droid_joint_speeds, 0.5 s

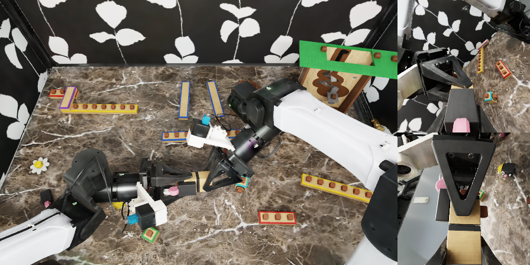R joints 32 106 86 -76 -58 -53, 202 -10 194, -50 70 -52, 80 12 -59, 31. L joints -29 70 20 42 55 60, 194 38 200, 9 -99 -8, -61 1 -80, 31. Camera 1 5 712, 53 1 -85, 0 -100 -1

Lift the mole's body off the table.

[0.00, -0.01, -0.01, 0.01, -0.01, 0.01, 1.00, 0.05, -0.08, -0.01, -0.11, 0.03, 0.02, 0.46]
